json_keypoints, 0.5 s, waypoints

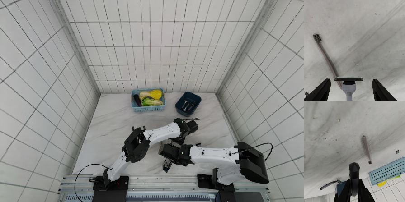R 178 -49 78, 56 11 -82, 31 89 33, 12. L 240 -80 88, 25 5 -97, -41 -90 -15, 62. Camera -118 61 892, 65 0 -76, 0 -100 -1
{"right": {"points": [110.8, -62.3, 176.5, 173.0, -63.6, 72.6, 183.0, -35.0, 83.2]}, "left": {"points": [209.6, -85.8, 204.1, 223.4, -116.5, 81.8, 256.9, -42.9, 94.5]}}

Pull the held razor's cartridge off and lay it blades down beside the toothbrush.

{"right": {"points": [111.0, -63.0, 176.3, 174.7, -58.3, 74.2, 180.9, -40.6, 80.9]}, "left": {"points": [214.3, -86.2, 199.3, 228.1, -117.4, 77.2, 261.2, -44.0, 89.4]}}
